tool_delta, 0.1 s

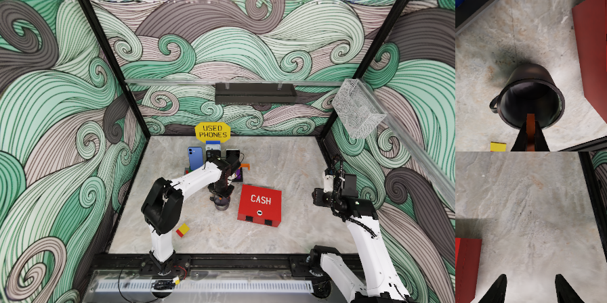R 396 718 353, 8 82 56, 99 0 -14, 49. L -21 798 388, 1 100 1, 87 0 -50, 7. Camera 894, 1 77 64, 100 -1 0

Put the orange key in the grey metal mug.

R500500500500500500501 L506501524500501500496
